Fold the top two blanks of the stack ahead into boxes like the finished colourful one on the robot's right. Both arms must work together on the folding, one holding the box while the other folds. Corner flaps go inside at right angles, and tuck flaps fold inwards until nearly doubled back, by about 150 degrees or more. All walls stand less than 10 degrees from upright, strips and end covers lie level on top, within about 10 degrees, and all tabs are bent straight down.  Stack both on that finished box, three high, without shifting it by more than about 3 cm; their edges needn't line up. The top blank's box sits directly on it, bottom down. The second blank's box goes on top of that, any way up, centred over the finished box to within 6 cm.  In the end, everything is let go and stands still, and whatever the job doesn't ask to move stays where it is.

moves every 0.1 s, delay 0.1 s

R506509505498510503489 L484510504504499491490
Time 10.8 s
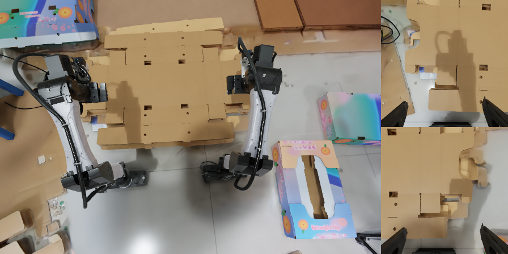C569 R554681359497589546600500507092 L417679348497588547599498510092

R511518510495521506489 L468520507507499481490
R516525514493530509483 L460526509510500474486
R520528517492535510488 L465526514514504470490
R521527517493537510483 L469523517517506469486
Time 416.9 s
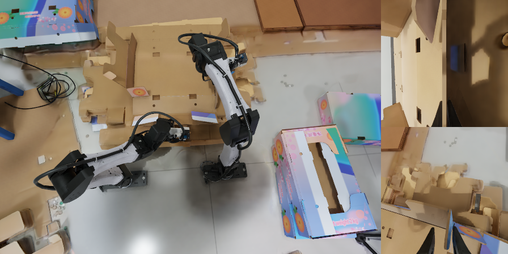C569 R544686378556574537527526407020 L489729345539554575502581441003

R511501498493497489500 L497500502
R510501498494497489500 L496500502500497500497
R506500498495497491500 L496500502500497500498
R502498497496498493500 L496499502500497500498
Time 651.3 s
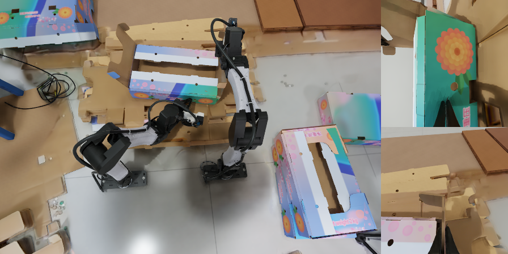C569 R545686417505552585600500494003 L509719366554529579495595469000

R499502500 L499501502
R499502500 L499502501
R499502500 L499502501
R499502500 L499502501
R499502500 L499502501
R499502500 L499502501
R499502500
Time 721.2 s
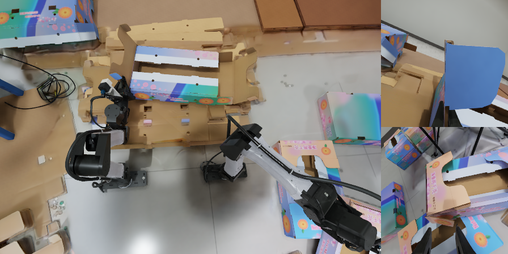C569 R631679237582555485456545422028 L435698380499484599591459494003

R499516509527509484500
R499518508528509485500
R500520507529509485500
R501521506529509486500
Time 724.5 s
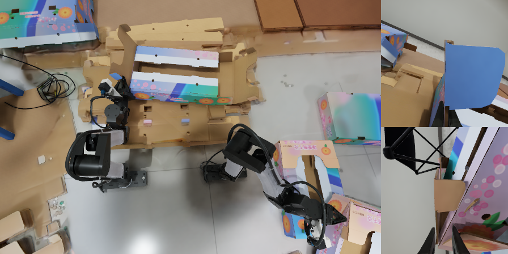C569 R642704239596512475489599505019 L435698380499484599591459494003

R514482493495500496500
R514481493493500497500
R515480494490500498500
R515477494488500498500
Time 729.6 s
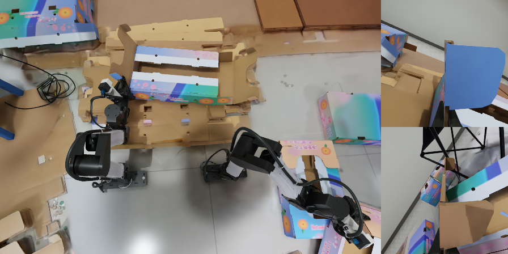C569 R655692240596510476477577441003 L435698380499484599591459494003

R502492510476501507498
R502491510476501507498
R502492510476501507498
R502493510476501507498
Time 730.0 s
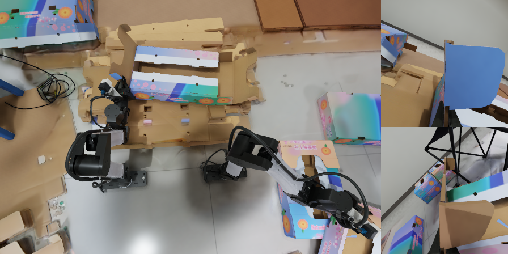C569 R656690244596511475474561425003 L435698380499484599591459494003

R502493510476501507498
R502494511476501507498
R499491512476501506498
R496488513476501505498
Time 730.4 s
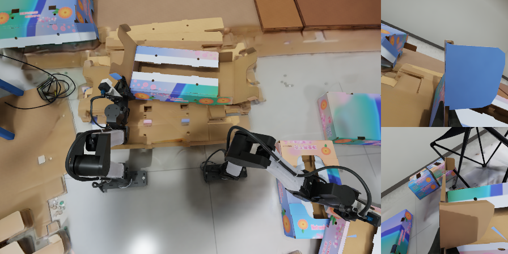C569 R657688248596511475473542414003 L435698380499484599591459494003

R492486513476501504498
R489487512477500503498
R483491510481498504498
R478497511485496505498
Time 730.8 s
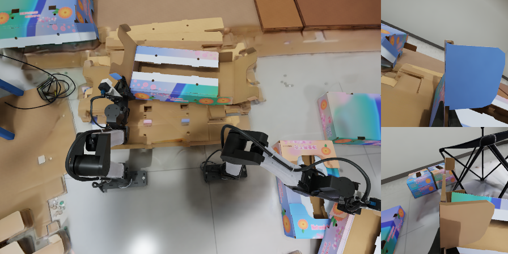C569 R656681252596505474474522406003 L435698380499484599591459494003

R475501511487494505498
R474504511489493505498
R474507511488492505498
R474511513487492506498
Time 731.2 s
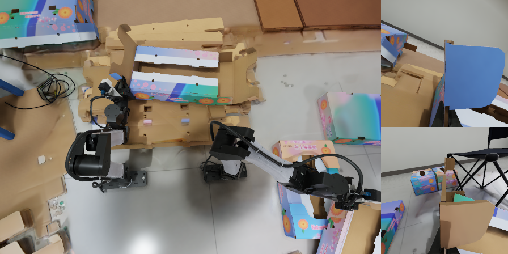C569 R649676255598503480480509402003 L435698380499484599591459494003

R474514515486492506498
R475516515486492506498
R476518515485492506498
R477520516485493506498
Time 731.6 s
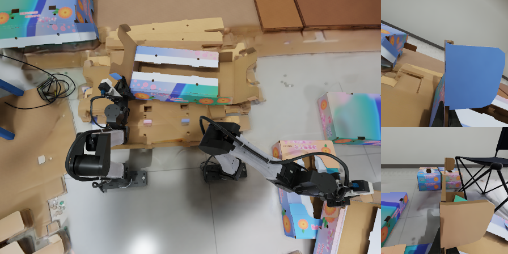C569 R641674260599502488488495401003 L435698380499484599591459494003

R479523517484493506498
R480525517483494505498
R481527517483494505498
R480528517483494505498
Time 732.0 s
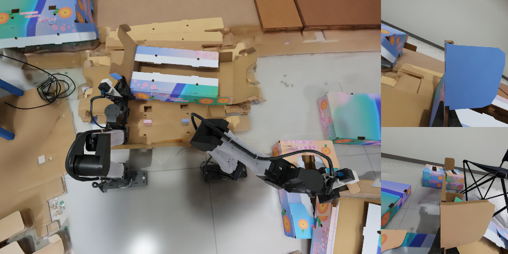C569 R633676265600501495496478402003 L435698380499484599591459494003

R484528518482496505498
R489529519481497504498
R492532519480499505498
R494535519479500505498
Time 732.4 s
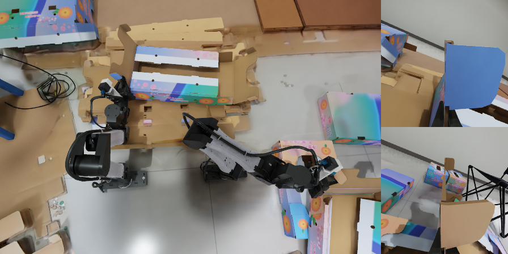C569 R628679271600501500501460408003 L435698380499484599591459494003

R494534518478501504498
R495534515479502504498
R497531507485503504498
R499529505486503504498
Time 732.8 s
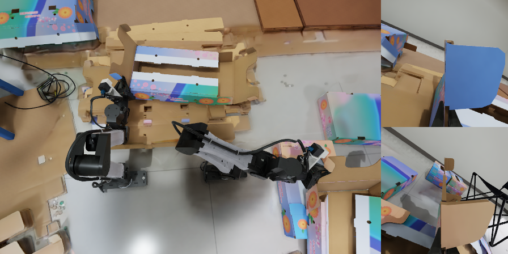C569 R626684279600500503503442419003 L435698380499484599591459494003

R500530505487503505498
R501533506487503505498
R500528502490504504498
R500527501492504505498
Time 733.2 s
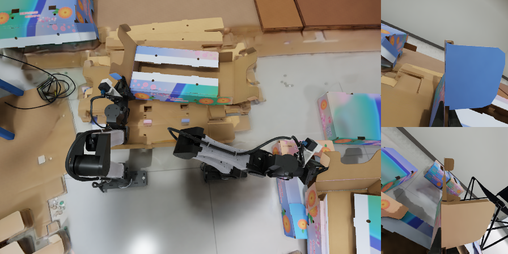C569 R625687282600499503502431427003 L435698380499484599591459494003

R500527501493503505498
R500528501492503505498
R500529501492503505498
R500529502492503505498
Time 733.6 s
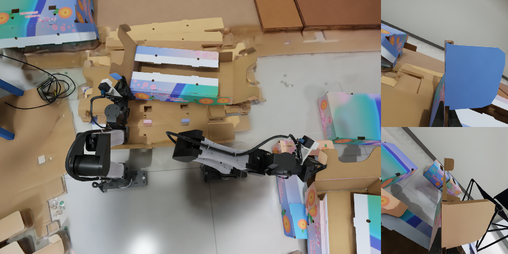C569 R625689284600499503501426432003 L435698380499484599591459494003

R500527500493504505498
R500525498495504505498
R499523496496504505498
R499522496498503505498
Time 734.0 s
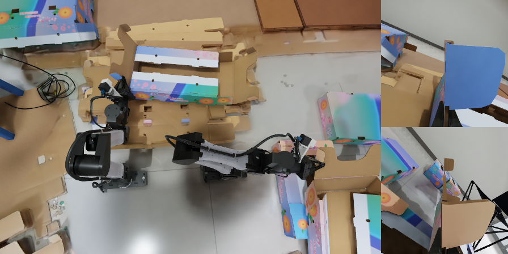C569 R626690285600499503501423437003 L435698380499484599591459494003

R499522496498503505498
R500523496499503506498
R500523496499503506498
R500519496499503505498
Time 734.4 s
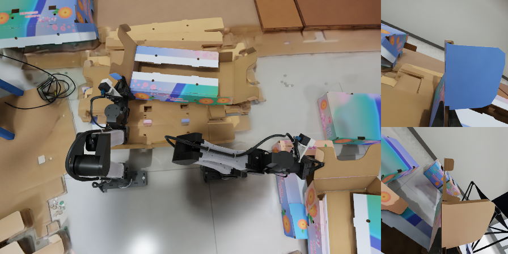C569 R625691286600499504502421438003 L435698380499484599591459494003

R500515494500504504498
R500510494501504503498
R500508493501504503498
R500506494501504502498
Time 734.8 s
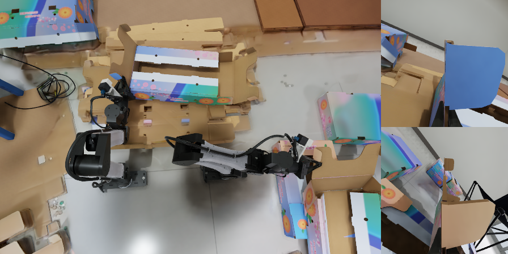C569 R625694287600501504504421439003 L435698380499484599591459494003

R500505495501503502498
R500504496501502502498
R500503498
R500501498
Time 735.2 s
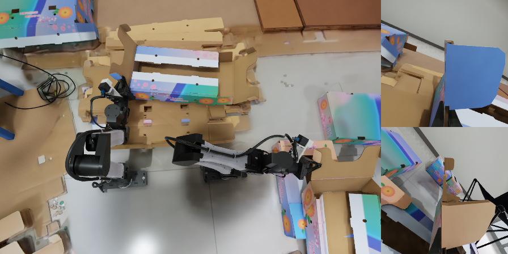C569 R625695286600503502503421439003 L435698380499484599591459494003

hold
hold
hold
hold
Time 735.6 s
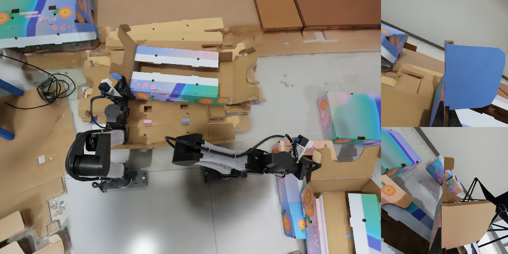C569 R625696285600503502504421438003 L435698380499484599591459494003

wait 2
R501498501
R501498501
R501498501
R499499509
R497499517
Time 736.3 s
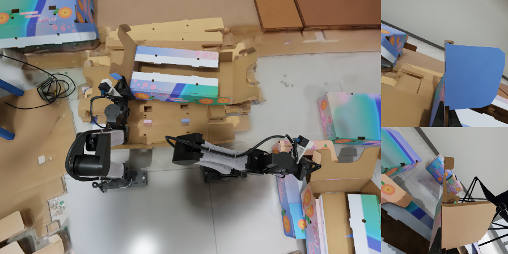C569 R625696285600504501504422438003 L435698380499484599591459494003

R496499522499499498498
R494497524499499497498
R494499526499497497498
R493499527499497497498
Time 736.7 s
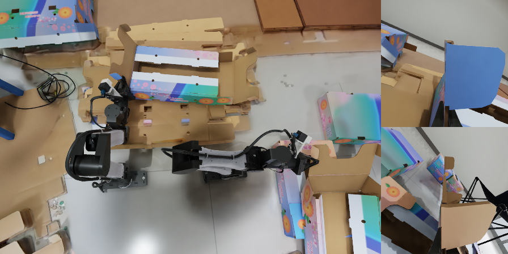C569 R624697290600504499503421439003 L435698380499484599591459494003

R493501527499497498498
R493501527499496497498
R493501528500495497498
R492501529500495497498
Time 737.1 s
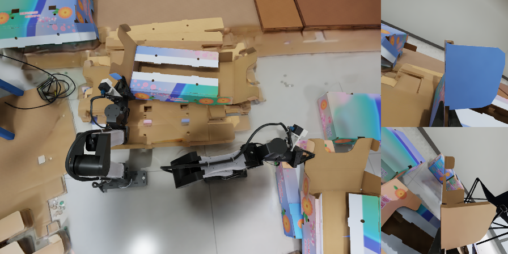C569 R623699296600505498502420440003 L435698380499484599591459494003

R493500531500494497498
R493501532500494497498
R493501532500493497498
R493501532500493497498
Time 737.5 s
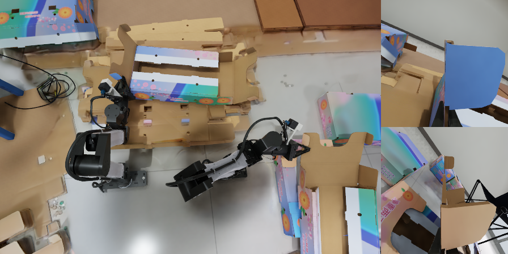C569 R621701303600504498502419441003 L435698380499484599591459494003

R493501532500493497498
R492501533500493497498
R491502532501492497498
R491501532501492498498
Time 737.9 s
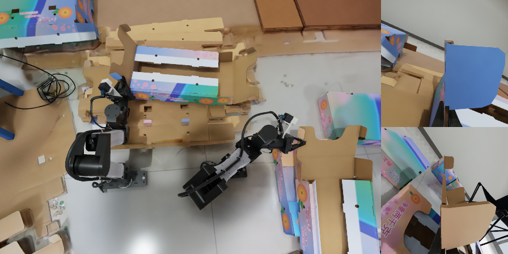C569 R619703310600503499502418442003 L435698380499484599591459494003

R491501532501492498498
R491501532501492498498
R491501533501492498498
R490502533501492498498
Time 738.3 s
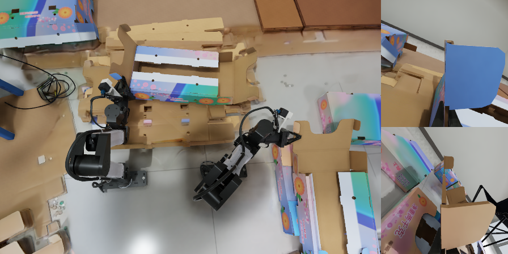C569 R618705317600503500502418443003 L435698380499484599591459494003

R490501533501492498498
R490500532501493498498
R490500533501493498498
R491498533502493498498
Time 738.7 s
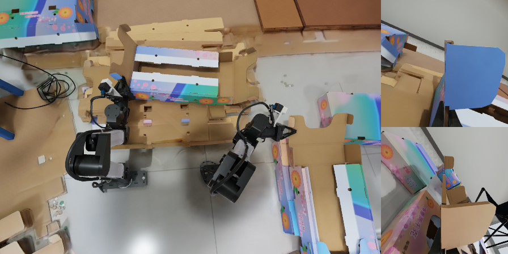C569 R615708324600503501503416445003 L435698380499484599591459494003

R491497534502492498498
R492493535503492497498
R493491536504492497498
R494491535503492497498
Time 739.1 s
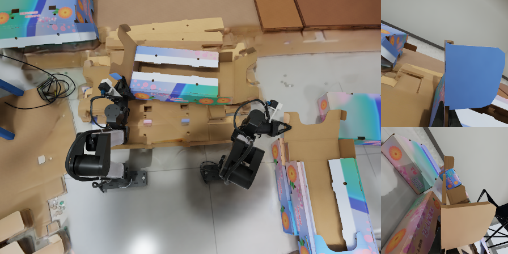C569 R613712330600503501504415448003 L435698380499484599591459494003

R495490533503492497498
R496489528503492497498
R496488526504492497498
R495488526504492498498
